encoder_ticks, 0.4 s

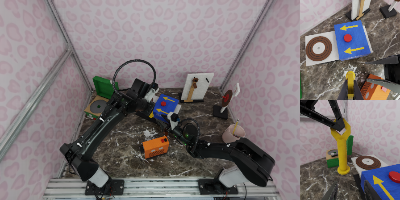R joints 44 86 29 61 -4 0, 300 1 224, 67 74 5, 74 -67 -1, 42. L joints -37 90 104 -63 1 2, 322 57 312, 50 -42 -76, -64 -77 1, 8. Camera -111 64 887, 64 -1 -77, -1 -100 0
2544,3025,2375,2742,2005,2048,42,1623,3078,3231,1337,2061,2066,8

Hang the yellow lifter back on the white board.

2563,3039,2399,2754,1998,2042,42,1623,3078,3231,1337,2061,2066,0
